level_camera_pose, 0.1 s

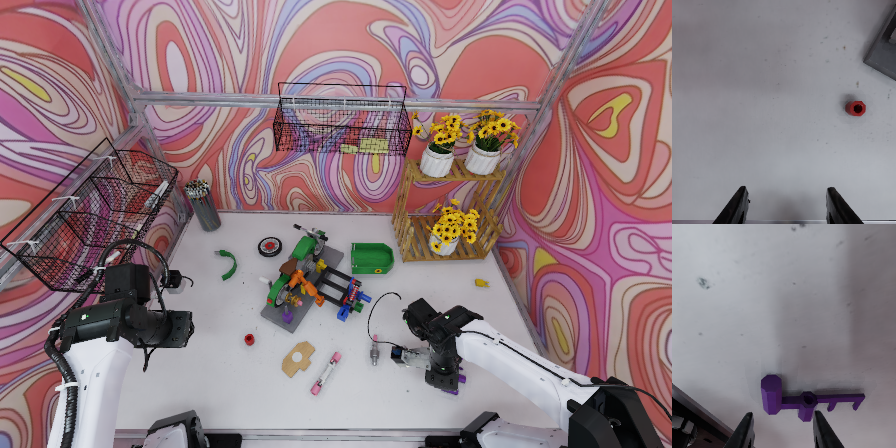R 273 762 236, 22 97 -2, 28 -5 96, 35. L -328 633 285, 0 92 39, 100 0 0, 46. Camera 818, 2 72 70, 100 -2 0
R568691309522597498528495596035 L418658321500592539600500500046

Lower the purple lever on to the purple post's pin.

R571692306524597494529499596034 L418658321500592538600500500048
